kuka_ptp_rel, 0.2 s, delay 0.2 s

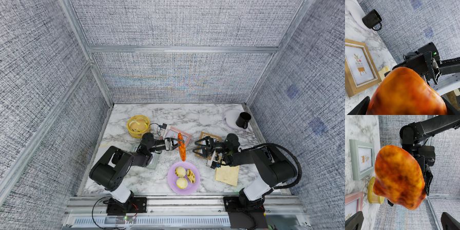R joints 17 95 25 71 -75 -91, 243 -64 177, -2 100 1, -3 -1 100, 94. L joints -26 94 29 64 53 -57, 275 22 189, 20 -98 -1, -52 -11 85, 76. Camera -125 71 886, 65 -1 -76, -1 -100 0

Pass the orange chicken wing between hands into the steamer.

R: PTP_REL {A1 -3.50, A2 -0.68, A3 0.15, A4 -1.88, A5 0.13, A6 -0.93}
R: GRIP(94.8)
L: PTP_REL {A1 3.01, A2 1.09, A3 6.81, A4 -12.44, A5 -4.08, A6 6.69}
L: GRIP(70.5)
